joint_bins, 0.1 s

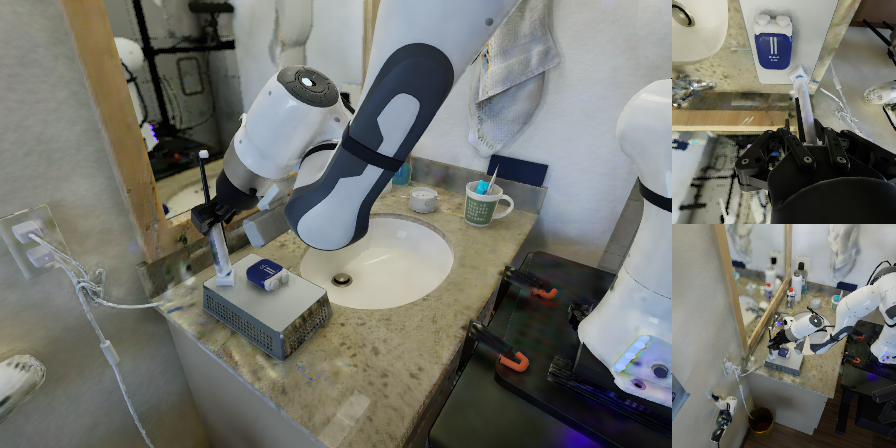R joints 70 34 -43 -127 3 189 32, 633 289 190, 67 5 -74, -6 100 1, 46. Camera 116 584 516, 54 -67 -51, -78 -63 -1

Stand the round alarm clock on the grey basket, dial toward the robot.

130 125 127 125 128 127 128 142
